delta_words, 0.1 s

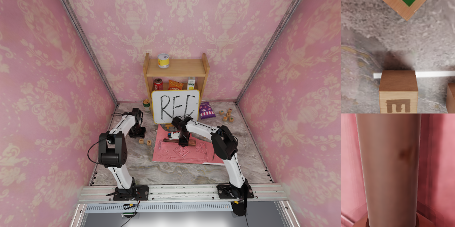R 87 866 410, 1 100 -1, 13 1 99, 66. L -227 814 423, 0 100 -1, 100 0 -3, 53. Camera 894, -1 79 62, 100 1 0

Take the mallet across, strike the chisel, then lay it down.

R right 0 close 4 L right 0 tipaway 0 open 1
